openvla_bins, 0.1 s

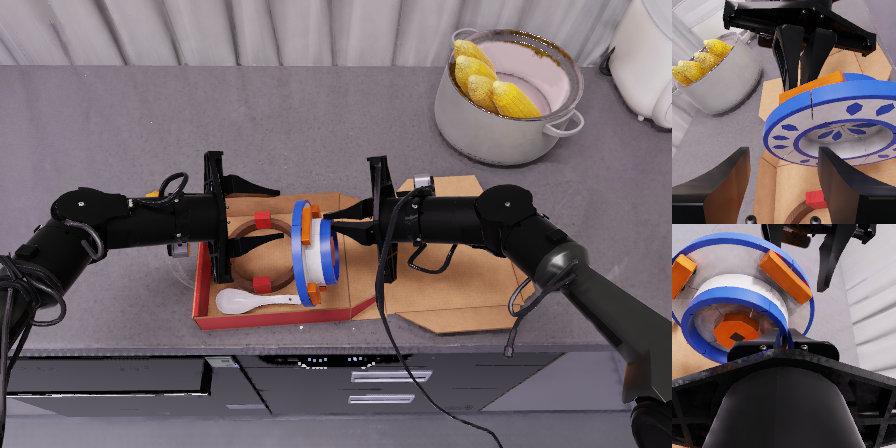R -2 -5 633, -87 0 50, -10 -98 -18, 7. L -87 -12 617, 84 -5 53, 9 100 -4, 50. Camera 711, 0 -52 -85

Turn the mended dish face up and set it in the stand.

128 128 128 128 129 128 0 128 128 128 128 128 128 150
